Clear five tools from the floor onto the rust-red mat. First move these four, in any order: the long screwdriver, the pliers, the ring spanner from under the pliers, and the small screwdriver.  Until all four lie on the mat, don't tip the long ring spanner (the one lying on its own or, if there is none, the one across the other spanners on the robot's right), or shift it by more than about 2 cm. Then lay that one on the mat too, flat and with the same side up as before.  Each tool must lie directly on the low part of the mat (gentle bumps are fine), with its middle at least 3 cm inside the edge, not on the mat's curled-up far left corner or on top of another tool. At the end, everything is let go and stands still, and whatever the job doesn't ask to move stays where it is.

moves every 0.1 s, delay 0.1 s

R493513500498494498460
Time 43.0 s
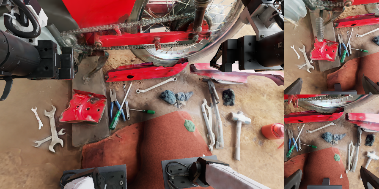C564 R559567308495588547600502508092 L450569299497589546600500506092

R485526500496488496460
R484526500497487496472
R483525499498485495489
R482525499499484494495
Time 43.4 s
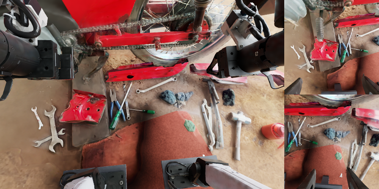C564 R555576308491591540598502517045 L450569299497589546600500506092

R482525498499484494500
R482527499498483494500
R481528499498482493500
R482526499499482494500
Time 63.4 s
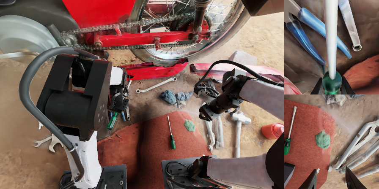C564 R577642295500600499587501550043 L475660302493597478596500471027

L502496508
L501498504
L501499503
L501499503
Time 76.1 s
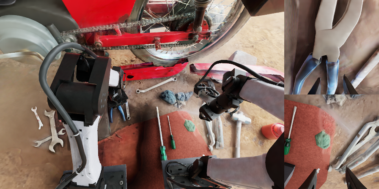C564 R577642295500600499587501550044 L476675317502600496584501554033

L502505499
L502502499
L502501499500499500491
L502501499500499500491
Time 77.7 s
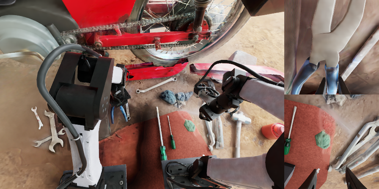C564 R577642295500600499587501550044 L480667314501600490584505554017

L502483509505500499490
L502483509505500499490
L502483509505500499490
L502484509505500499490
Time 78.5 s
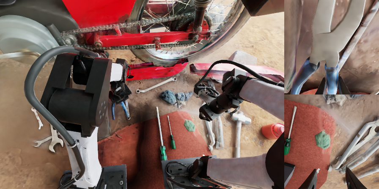C564 R577642295500600499587501550044 L480662317502600496583501555017

hold
hold
hold
hold
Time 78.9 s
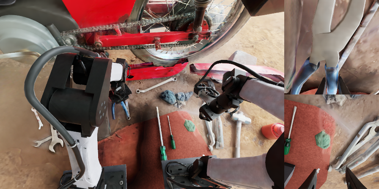C564 R577642295500600499587501550044 L481662318501600496584501555017

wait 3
L506500486501502499490
L512499472501504499490
L514498463500505499490
L515499459500505499490
L515500458501505499490
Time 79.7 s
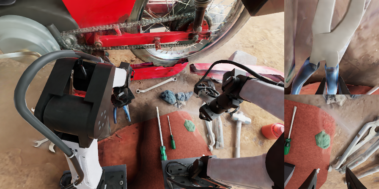C564 R577642295500600499587501550044 L485660311501600497586500551017

L516501453500505499490
L511502463499503499490
L510502464499502499490
L511503462500503499490
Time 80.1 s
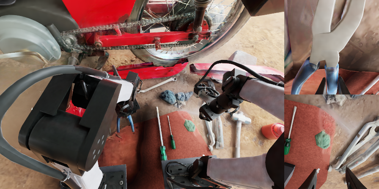C564 R577642295500600499587501550044 L490659300502600500589498545017

L515502454500504499490
L510503463
L509503463499502499490
L510503461499502499490
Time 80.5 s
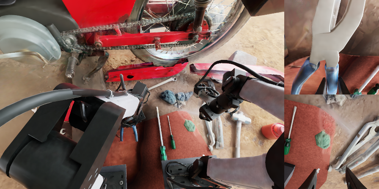C564 R577642295500600499587501550044 L496657289503600502592496540017

L512503454499504499490
L508504464
L507506464499501500490
L509508461499501500490
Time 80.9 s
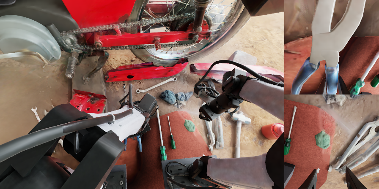C564 R577642295500600499587501550044 L502656278505600504594494534017

L511509454499503500490
L505508465
L502517472499500501490
L501524477
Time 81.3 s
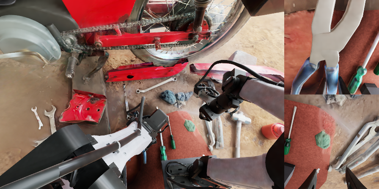C564 R577642295500600499587501550044 L508656268507600505596492528017

L499528475498501503490
L491528476497500505490
L487527481497499506490
L487525486497499505490
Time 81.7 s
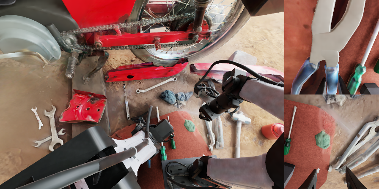C564 R577642295500600499587501550044 L512661264510599507596488526017

L486524488497499505490
L485522488496499506490
L485520488496499506490
L486519489497499505490
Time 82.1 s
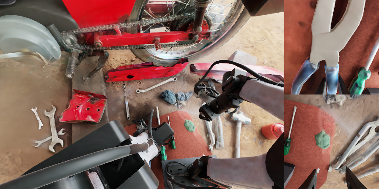C564 R577642295500600499587501550044 L513665263509599507596489527017

L488518490498500504490
L486519489497500504490
L484518488497500505490
L483515488496500506490
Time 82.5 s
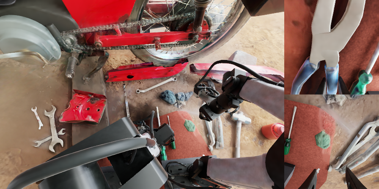C564 R577642295500600499587501550044 L514668263510599507596489527017

L483512488497500505490
L484511490497500505490
L484511490497500505490
L484511490497500505490
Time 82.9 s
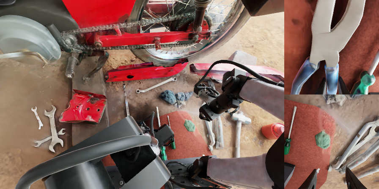C564 R577642295500600499587501550044 L513669262509599507596490527017

L486509491497500504490
L491505495
L497502498
hold
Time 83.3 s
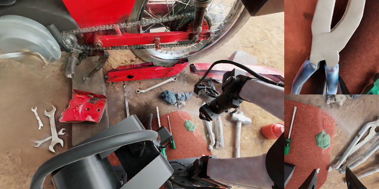C564 R577642295500600499587501550044 L510671260505600504596494527017

hold
L499501500500500500522
L499501500500500500522
L499501499500500500514
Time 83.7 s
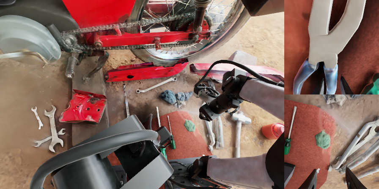C564 R577642295500600499587501550044 L510671260506600505596493527031

L498501499
L498501499
hold
L503494505
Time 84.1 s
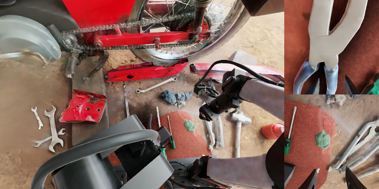C564 R577642295500600499587501550044 L510671260506600505596493527038

L508487511
L511475517
L515465524502500496500
L513455533504501495500
L509452538504503496500
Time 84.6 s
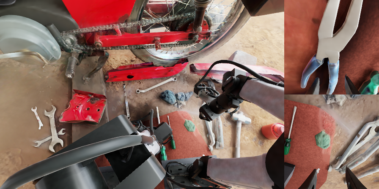C564 R577642295500600499587501550044 L509665262501600502596498529038

L503461544505504496500
L499471548505505496500
L492478547504506498500
L496483534504506498500
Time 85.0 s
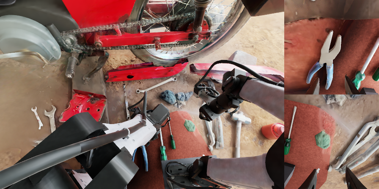C564 R577642295500600499587501550044 L506655276502600503595497530038

L495488535504507499500
L490492537503506500500
L486493545503505500500
L490493534502505501500
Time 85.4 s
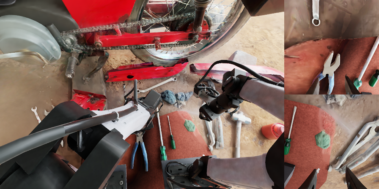C564 R577642295500600499587501550044 L502654286502600506596496527038

L490493534502506501500
L489493538502506501500
L484493546503505501500
L489493535503505500500
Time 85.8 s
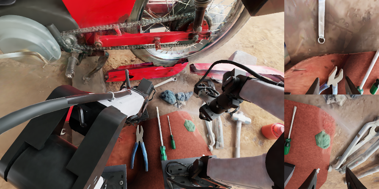C564 R577642295500600499587501550044 L498653295501600506597498525038

L488493535503505501500
L487493538502505501500
L483493546502504501500
L488493535503504501500
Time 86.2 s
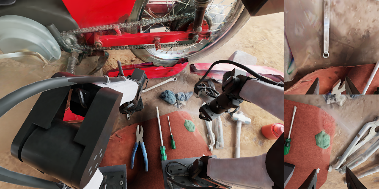C564 R577642295500600499587501550044 L492653307500600507597499523038

L488498535503505501500
L488502536502505501500
L485504540502504501500
L487501533502503501500
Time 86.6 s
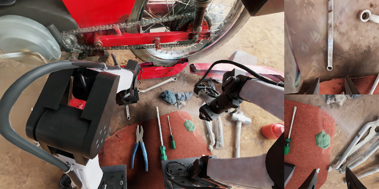C564 R577642295500600499587501550044 L487655317498600508598500521038

L493505524502503501500
L497508517502503500500
L498511512
L498509514
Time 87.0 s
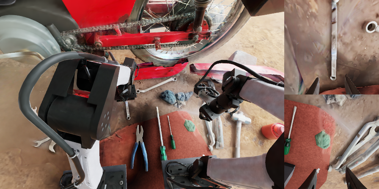C564 R577642295500600499587501550044 L485660320497600507598502519038

L499506514
L499504514
L500503514503500499500
L499502515503500499500
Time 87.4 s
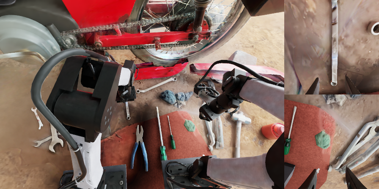C564 R577642295500600499587501550044 L485663320497600506598502518038

L499503514503500499500
L499501514503500499500
L500498513503501499500
L500496513503501499500
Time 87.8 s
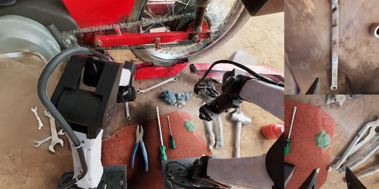C564 R577642295500600499587501550044 L485665321497600506598502518038

L500495513503500499500
L500495513503500499500
L500495513503500499500
L500496510
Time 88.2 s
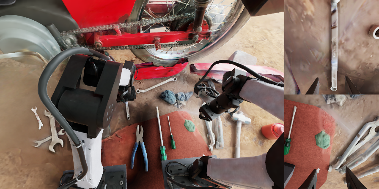C564 R577642295500600499587501550044 L485665322497600508598501518038

L500498505
L500499502
hold
hold
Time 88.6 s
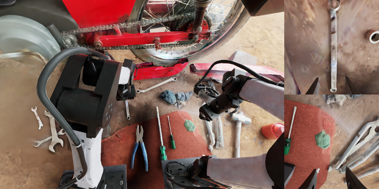C564 R577642295500600499587501550044 L485664324498600509598501518038

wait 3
L501511501
L502523502
L501527500
L501525497
L501517499
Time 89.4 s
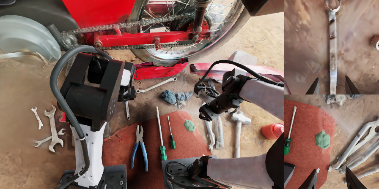C564 R577642295500600499587501550044 L485671325498600510598501518038

L501513500
L502510500
L502508500
L501504500
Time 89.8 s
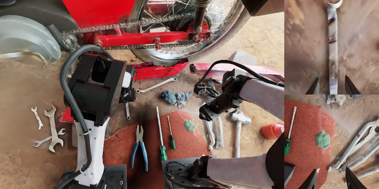C564 R577642295500600499587501550044 L485676325498600509598501518038

L501502499
L502500500501500500492
L501500500501500500492
L501500498500500500484
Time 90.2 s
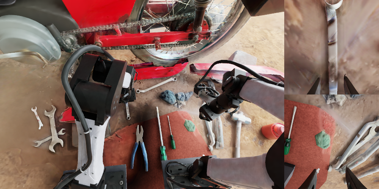C564 R577642295500600499587501550044 L485676326498599510598500518033

L501501497499500500484
L501501497499500500485
L501500497499500500488
L501500497499500500490
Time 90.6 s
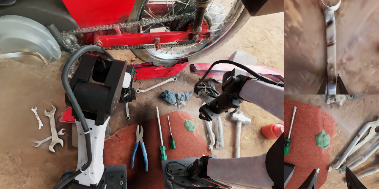C564 R577642295500600499587501550044 L485676326498599510598500518014

L501501497499500500494
L501501497499500500494
L502492501500499500494
L503484505
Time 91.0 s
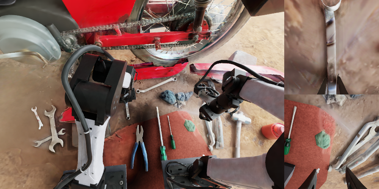C564 R577642295500600499587501550044 L485676326498599510598500518013

L501464504
L500445502
L502448509506500499490
L503462514508500498490
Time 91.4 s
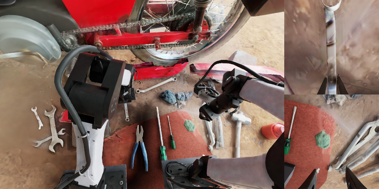C564 R577642295500600499587501550044 L485669323497600505598503518013

L502482509505500499490
L501489506
L501489505
L501489505
L501490505
L501491505
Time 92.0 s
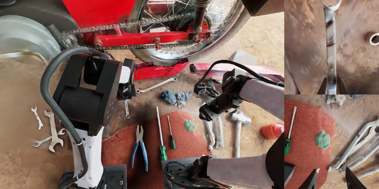C564 R577642295500600499587501550044 L485664325497600509598501518013

L501493504
L501497502
L500499502
hold
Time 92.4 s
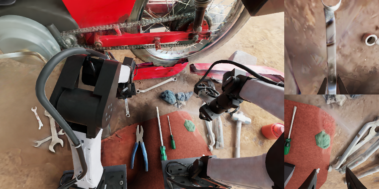C564 R577642295500600499587501550044 L485663325498599510598500518013

hold
R491503504501494499492 L508498489
R483506509502488498492 L516497476501501500490
R479508510501486498500 L519498466
R477511507500485499500 L522502462499502501490
R477512506500485499500 L520504460
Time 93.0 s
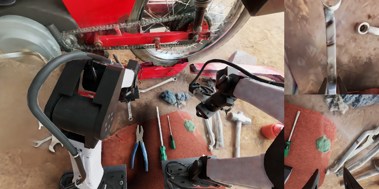C564 R573643298502600502582497558037 L490660319498599511599500516013

R476513505500484499500 L520504457499501501490
R482511503500488499500 L514503467
R483511502499488499500 L514503468
R481511504499486498500 L515504466500499501490
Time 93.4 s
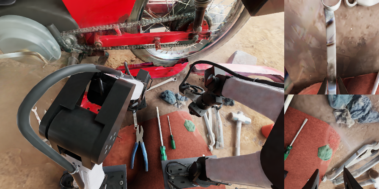C564 R566645302502600505572495569037 L498659308499599512599500513013

R477512506500484498500 L519504458500500502490
R482510503500487498500 L513504467
R483511502500487498500 L512504468500499501490
R482512503499486498500 L513504466500499501490
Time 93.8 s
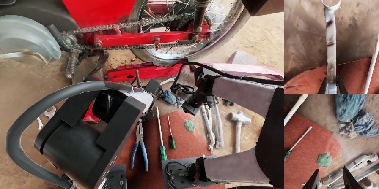C564 R560647305504600508562492578037 L505658298499599513599500511013

R478513504499484498500 L516504459499500502490
R484510503499487498500 L512504467
R484508506501487498500 L510506467499499502490
R482509508502486498500 L510507464499498503490
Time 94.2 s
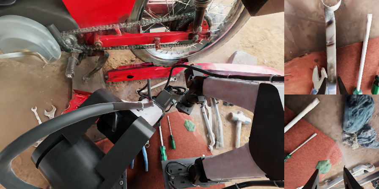C564 R555650307504600508552491585037 L512657289500599513600499508013

R478510510502484498500 L514508458499499503490
R483508506500487498500 L509508467
R481508509501486498500 L505518471500498503490
R477508516503483498500 L504528473500498503490
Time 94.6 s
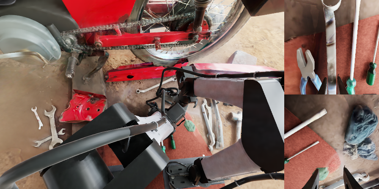C564 R549654309504599509539490592037 L519658278500599514600499506013

R477506517504483498500 L502531474499499504490
R475506523504481498500 L494537478497498506490
R473506528504478497500 L489539484497498506490
R476506537505475497500 L488536488498498506490
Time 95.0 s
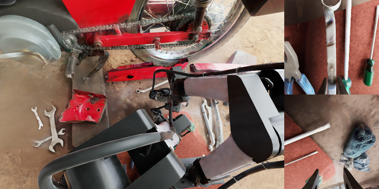C564 R541657314504599513521487597037 L525665274503599516600496506013

R481504541505474497500 L486532487498499506490
R489501545505473497500 L486524489498500506490
R491499546505472496500 L485518490498500506490
R494498546505471496500 L485515491498500506490
